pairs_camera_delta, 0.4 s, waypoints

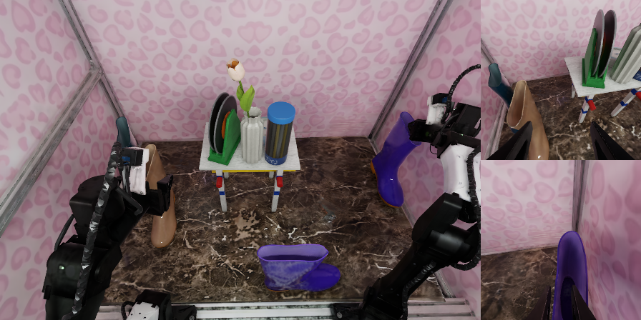R 582 -114 847, 6 -36 93, 99 11 -2, 22. L -195 40 591, 19 -50 85, 98 14 -14, 63. Camera 892, -2 -64 -77

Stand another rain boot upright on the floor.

R: position x=-6 y=+12 z=-1 rotation rx=-1.3 ry=+2.8 rz=+3.9 grip=+1 | L: rotation rx=+0.0 ry=+0.0 rz=+0.1 grip=+1
